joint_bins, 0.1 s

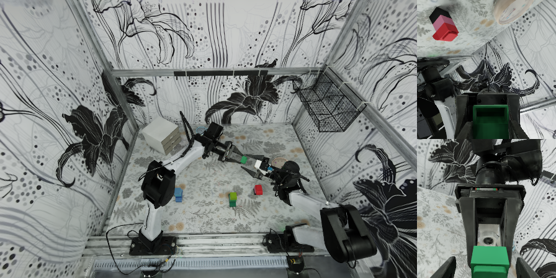R joints 10 73 21 54 -53 -25, 291 -122 237, 46 89 3, 78 -42 46, 59. L joints -36 116 101 -36 59 -103, 317 -95 226, -23 -87 -43, 78 -43 46, 30. Camera -119 54 906, 64 0 -77, -2 -100 -1

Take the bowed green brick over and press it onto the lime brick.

128 128 128 128 128 128 167 128 128 128 128 128 128 0
